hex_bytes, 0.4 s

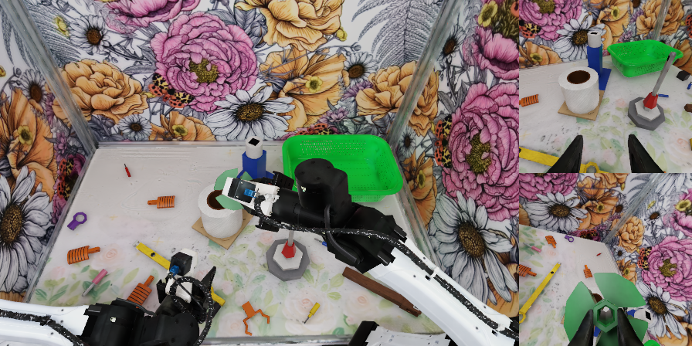R -36 481 364, -80 29 52, 31 -55 78, 22. L -120 646 281, 35 28 89, 93 -2 -36, 42. Camera 876, 0 76 65, 100 0 0

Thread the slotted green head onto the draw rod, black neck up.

7E674769379E8AE7D0FF680080080080080080088C
